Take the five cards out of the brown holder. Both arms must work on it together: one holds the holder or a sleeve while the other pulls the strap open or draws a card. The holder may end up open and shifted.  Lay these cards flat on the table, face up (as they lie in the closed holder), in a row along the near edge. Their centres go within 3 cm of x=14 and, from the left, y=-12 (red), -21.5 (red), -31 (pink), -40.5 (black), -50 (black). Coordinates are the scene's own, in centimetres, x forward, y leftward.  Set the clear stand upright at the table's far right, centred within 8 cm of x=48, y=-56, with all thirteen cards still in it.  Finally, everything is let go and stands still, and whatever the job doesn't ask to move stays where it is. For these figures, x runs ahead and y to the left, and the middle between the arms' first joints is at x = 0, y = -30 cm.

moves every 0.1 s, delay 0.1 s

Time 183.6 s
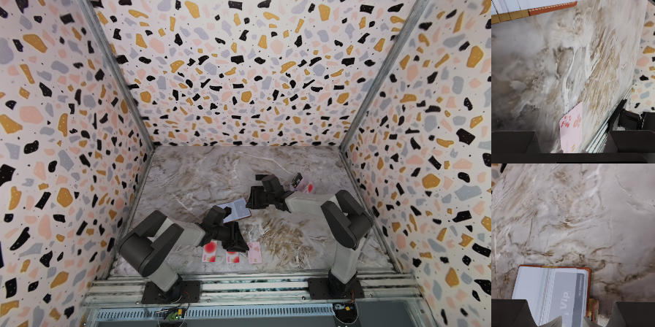C549 R508713366443568545582545536024 L504715319582557505557418504022

R515495494509513479500 L460474498500499498500
R512500499508511483500 L455464501499497498500
R510502502507508486500 L452460502497496499500
R507502504506505489500 L457467517495496500500
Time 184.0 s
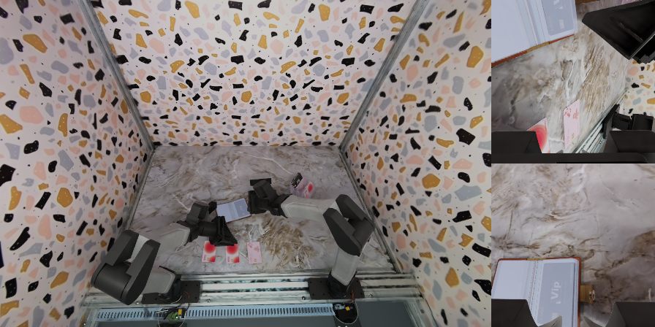C549 R511715364459574553591528532024 L492707323582555514555417504022

R505505503505503490500 L464471533496497499500
R503508501504502491500 L470484545496497498500
R502510498503501491500 L472495551496496498500
R502508498502500493500 L475502550497496498500
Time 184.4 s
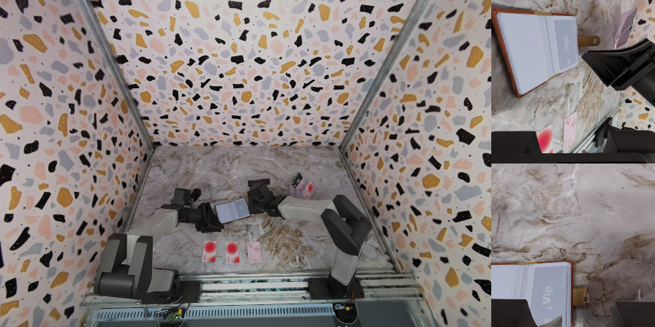C549 R512716365467574558594518530024 L479700338580557520555418513022

R501506499501500496500 L477502551500496497500
R501503500 L481500547502496497500
L483500543502496497500
L488500534502497497500
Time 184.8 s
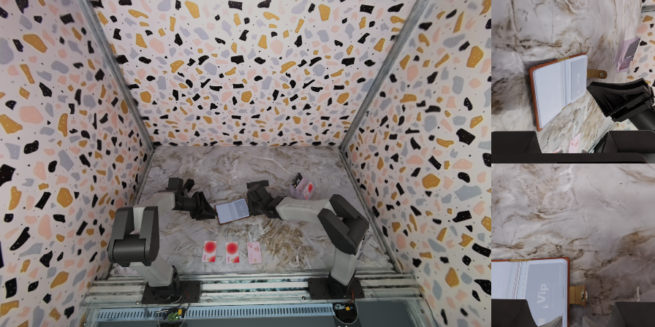C549 R512718365469575559594516529024 L472702351578557524555418518022

L490500529501498497500
L494499520501499497500
L496498514
L498497510
